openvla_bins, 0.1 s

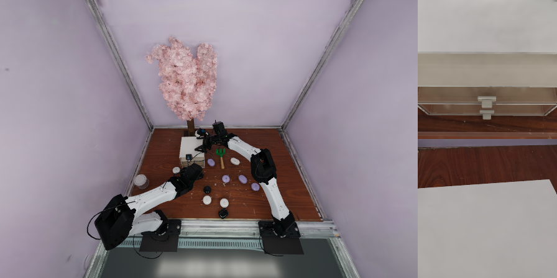R -74 30 912, -90 22 39, 9 -77 63, 87. L -105 172 837, -2 -24 97, 100 -3 2, 27. Camera 876, -1 -64 -77

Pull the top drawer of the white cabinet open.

128 128 128 128 128 128 255 128 128 128 128 128 128 82
